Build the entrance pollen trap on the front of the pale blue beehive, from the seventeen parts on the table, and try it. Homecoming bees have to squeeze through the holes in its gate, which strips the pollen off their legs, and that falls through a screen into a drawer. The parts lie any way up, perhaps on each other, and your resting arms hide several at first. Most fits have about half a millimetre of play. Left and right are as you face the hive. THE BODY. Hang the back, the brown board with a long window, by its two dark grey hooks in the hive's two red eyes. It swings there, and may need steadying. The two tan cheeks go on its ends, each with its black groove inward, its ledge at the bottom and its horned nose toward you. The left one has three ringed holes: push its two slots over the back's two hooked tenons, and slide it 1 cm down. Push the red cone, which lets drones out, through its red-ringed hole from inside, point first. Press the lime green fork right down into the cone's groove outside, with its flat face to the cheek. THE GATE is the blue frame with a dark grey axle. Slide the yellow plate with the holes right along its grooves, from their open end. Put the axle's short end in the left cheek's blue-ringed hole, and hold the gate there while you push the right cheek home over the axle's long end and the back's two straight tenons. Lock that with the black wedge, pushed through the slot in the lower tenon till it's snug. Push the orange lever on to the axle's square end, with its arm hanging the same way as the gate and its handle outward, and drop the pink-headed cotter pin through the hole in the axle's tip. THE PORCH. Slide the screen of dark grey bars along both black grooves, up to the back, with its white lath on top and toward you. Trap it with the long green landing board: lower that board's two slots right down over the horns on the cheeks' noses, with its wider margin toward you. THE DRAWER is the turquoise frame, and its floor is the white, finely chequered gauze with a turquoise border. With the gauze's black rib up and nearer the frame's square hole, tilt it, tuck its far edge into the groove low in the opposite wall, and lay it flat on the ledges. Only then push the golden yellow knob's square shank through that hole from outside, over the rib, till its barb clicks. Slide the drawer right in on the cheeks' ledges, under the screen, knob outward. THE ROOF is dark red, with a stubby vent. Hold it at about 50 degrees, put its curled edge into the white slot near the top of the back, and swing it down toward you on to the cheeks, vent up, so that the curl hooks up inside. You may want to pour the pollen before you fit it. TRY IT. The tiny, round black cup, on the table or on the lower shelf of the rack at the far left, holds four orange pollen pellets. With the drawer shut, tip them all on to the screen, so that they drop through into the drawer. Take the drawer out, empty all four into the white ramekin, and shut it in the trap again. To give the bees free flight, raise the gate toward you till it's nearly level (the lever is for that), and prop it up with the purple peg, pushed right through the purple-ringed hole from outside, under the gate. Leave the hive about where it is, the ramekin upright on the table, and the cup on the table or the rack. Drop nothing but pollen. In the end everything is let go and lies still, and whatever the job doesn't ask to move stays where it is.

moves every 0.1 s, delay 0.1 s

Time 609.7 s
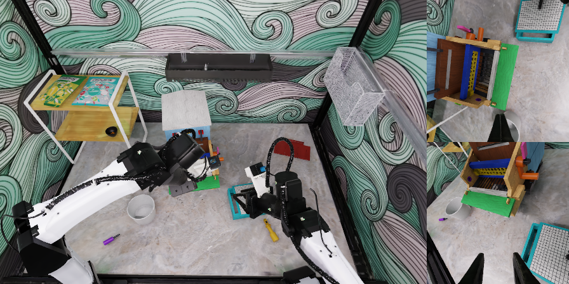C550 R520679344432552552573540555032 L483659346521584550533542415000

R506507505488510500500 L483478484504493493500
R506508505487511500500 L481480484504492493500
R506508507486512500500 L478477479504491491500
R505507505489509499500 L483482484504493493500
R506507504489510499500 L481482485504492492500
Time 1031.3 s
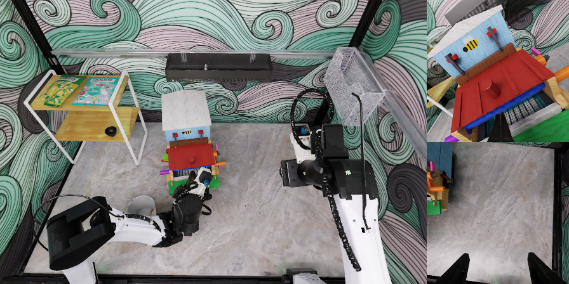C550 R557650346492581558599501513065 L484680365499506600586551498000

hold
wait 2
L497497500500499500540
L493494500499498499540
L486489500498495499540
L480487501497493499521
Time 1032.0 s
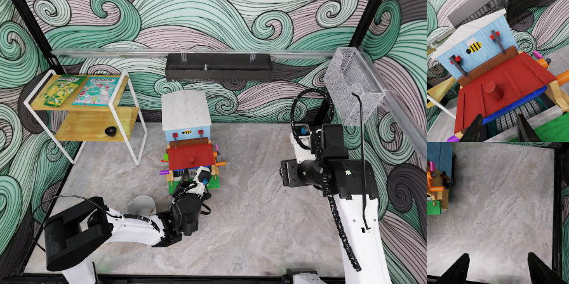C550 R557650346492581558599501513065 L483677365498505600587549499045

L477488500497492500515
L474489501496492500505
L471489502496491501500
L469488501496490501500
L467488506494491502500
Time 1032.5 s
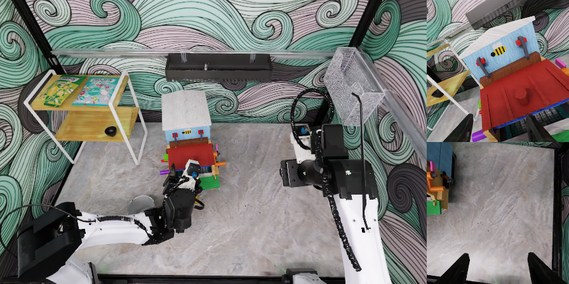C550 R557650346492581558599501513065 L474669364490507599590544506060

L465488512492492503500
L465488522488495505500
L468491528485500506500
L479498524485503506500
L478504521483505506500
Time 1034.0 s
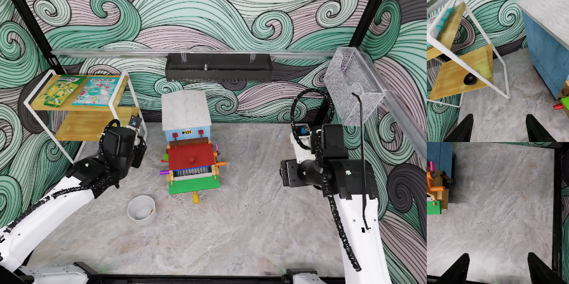C550 R557650346492581558599501513065 L432655376487551585591539490060

L476503472480503491500
L478500467481502489500
L480501462481502487500
L483501462482502488500
L487499461483501487500
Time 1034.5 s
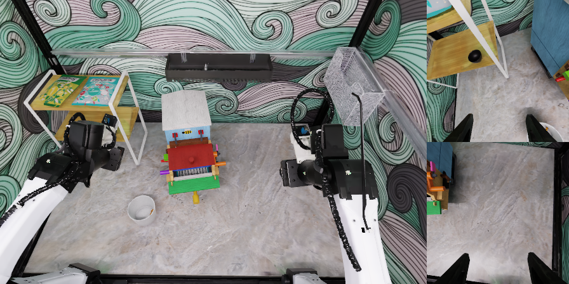C550 R557650346492581558599501513065 L420652365494567574596525486060

L493500463485502488500
L496501466486501488500
L497502470488501490500
L499501477490501491500
L500501481491501493500
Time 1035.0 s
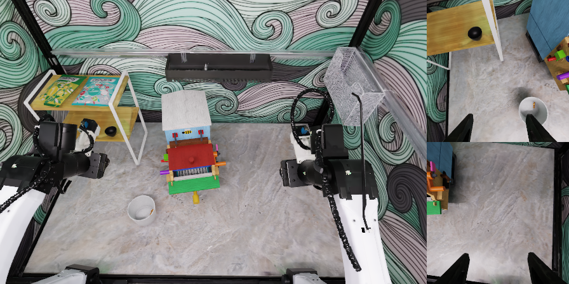C550 R557650346492581558599501513065 L416650354501576565598511485060

L501500484493501493500
L502500486494501494500
L501499487495501495500
L501498488495500495500
L500497489496500495500
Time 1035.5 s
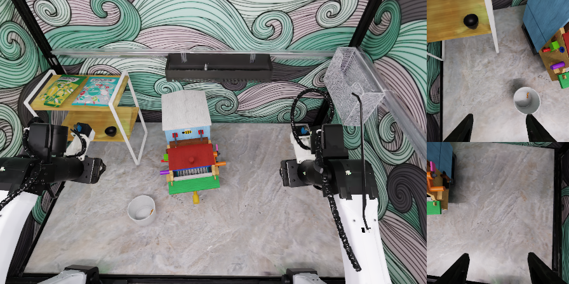C550 R557650346492581558599501513065 L416650350505579561599505485060

L501498490496500495500
L501499493496501496500
L502499496497501497500
L502499498497501498500
L502500499498501498500
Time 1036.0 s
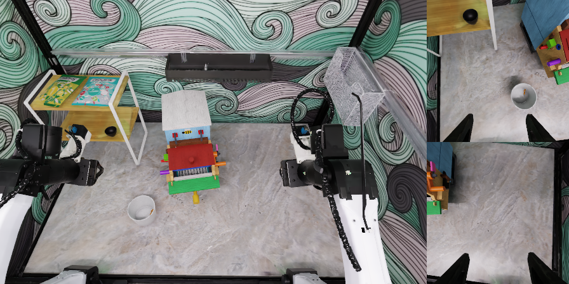C550 R557650346492581558599501513065 L415650347507580560599502486060

hold
hold
hold
hold
hold
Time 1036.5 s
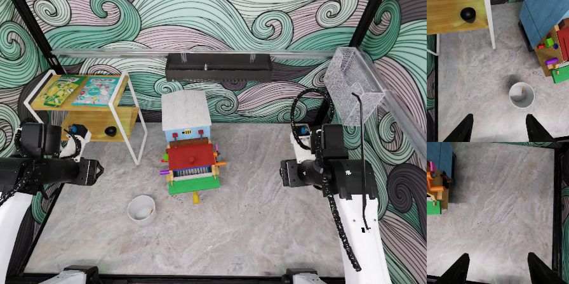C550 R557650346492581558599501513065 L416649347509581559599500485060

hold
hold
hold
hold
hold
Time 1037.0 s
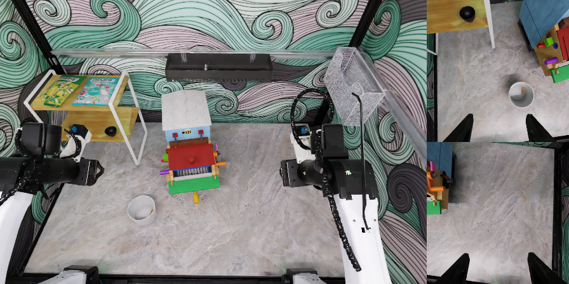C550 R557650346492581558599501513065 L416650347509581558599500485060

hold
hold
hold
hold
hold
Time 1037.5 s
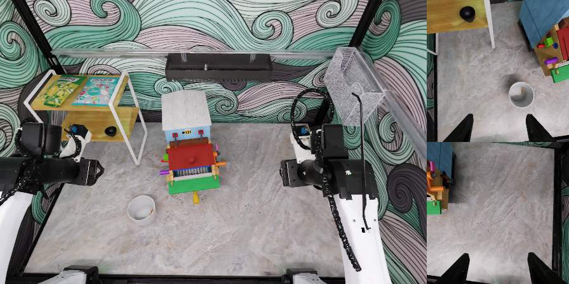C550 R557650346492581558599501513065 L416650347509581558599500485060

hold
hold
hold
hold
hold
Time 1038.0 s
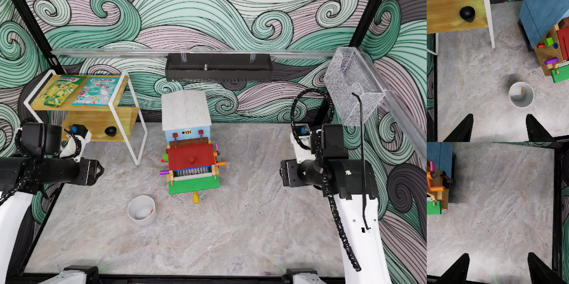C550 R557650346492581558599501513065 L416650347509581558599500485060

done
